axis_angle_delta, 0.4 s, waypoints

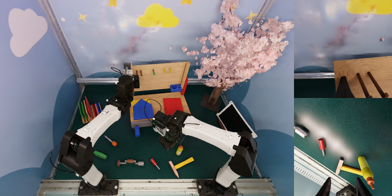R 174 -49 151, -1 5 -100, 65 -75 -4, 42. L 484 147 370, 100 -3 -5, -3 -100 1, 0. Camera -124 68 897, 63 -1 -77, -1 -100 1

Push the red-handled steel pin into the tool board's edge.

right position: -1.7 3.2 -4.3; rotation: -0.61 -0.41 -0.68 2.9; gripper: 4.2
left position: 0.0 0.0 0.0
